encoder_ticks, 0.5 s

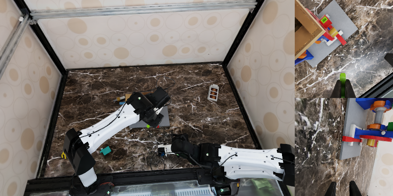R joints 71 56 28 -24 36 -47, 173 -101 110, 71 28 -65, 65 12 75, 18. L joints -55 101 97 -69 -5 -12, 237 -4 193, 24 -19 -95, -66 -75 -2, 7. Camera -113 46 927, 54 -4 -84, -7 -100 0
2861,2686,2370,1776,2455,1517,18,1423,3200,3155,1260,1996,1906,7

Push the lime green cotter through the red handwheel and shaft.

2939,2855,2256,2408,2570,1200,24,1422,3200,3152,1270,1994,1904,0
